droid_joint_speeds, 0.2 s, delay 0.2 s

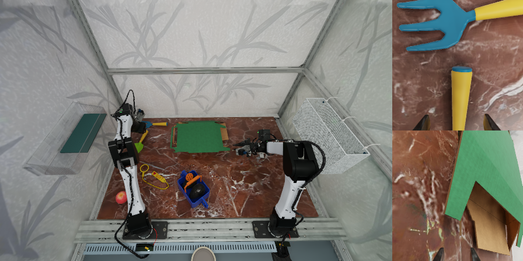R joints -2 116 64 -4 -56 -109, 431 -177 56, 34 82 -46, 65 15 74, 24. L joints 15 145 137 -60 10 25, 562 426 69, 39 -7 -92, -19 -98 0, 50. Camera -133 63 882, 65 0 -76, -1 -100 -1

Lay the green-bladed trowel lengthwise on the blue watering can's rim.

[0.00, 0.00, 0.00, 0.00, 0.00, 0.00, 0.74, 0.01, 0.13, 0.08, 0.04, 0.03, 0.04, 0.45]
